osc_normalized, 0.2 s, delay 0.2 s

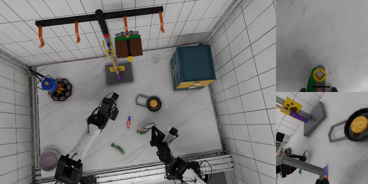R 266 -163 139, 90 25 -36, -13 -63 -77, 4. L 420 53 47, 35 -25 -90, -55 -83 1, 27. Camera 283 -74 1164, 19 -3 -98, -14 -99 0

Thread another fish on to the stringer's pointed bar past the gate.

[0.000, 0.000, 0.000, 0.000, 0.000, 0.000, 1.00, -0.166, -0.088, 0.185, -0.161, 0.007, 0.028, 0.64]
